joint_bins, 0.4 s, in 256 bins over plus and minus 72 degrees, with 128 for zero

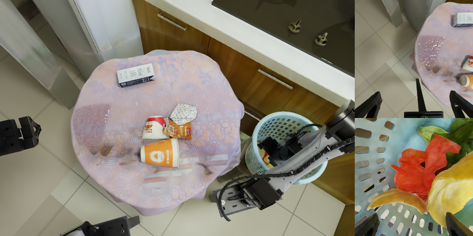R joints -66 139 39 8 -15 -2, 131 -442 -194, 22 13 -97, -88 -41 -26, 87. L joints 13 78 97 -84 6 12, 276 294 300, 45 -1 -89, -1 -100 0, 93. Camera 41 -23 806, 33 -9 -94, -26 -97 0

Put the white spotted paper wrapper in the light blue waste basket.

131 95 123 91 135 130 240 128 128 128 128 128 128 255
